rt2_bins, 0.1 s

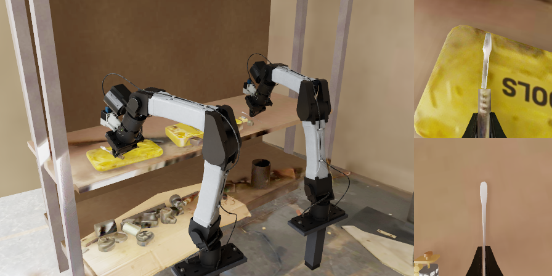R 448 -262 451, 52 -3 -85, -7 -100 -1, 5. L 312 368 468, 56 18 -81, 31 -95 0, 13. Camera -717 660 932, 80 -48 -37, -51 -86 0

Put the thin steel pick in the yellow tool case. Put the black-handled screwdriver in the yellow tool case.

0 128 128 136 128 128 128 255 127 128 135 127 128 128 232
